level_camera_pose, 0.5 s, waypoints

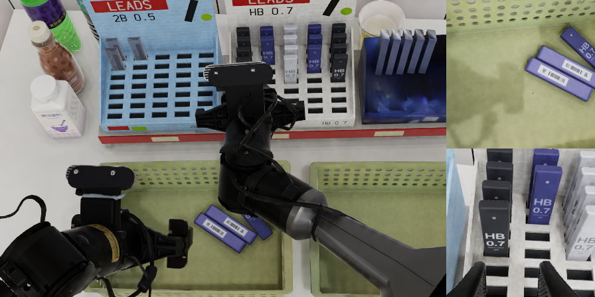R -32 726 459, 3 52 85, 100 -5 0, 25. L -168 710 244, 21 88 42, 98 -16 -15, 99. Camera 879, -9 89 45, 99 10 0
R492681365503552585600495500025 L458677311521588542598484485099

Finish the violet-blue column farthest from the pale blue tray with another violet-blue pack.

R521685344500589546595486528025 L464684314523589540595489470099
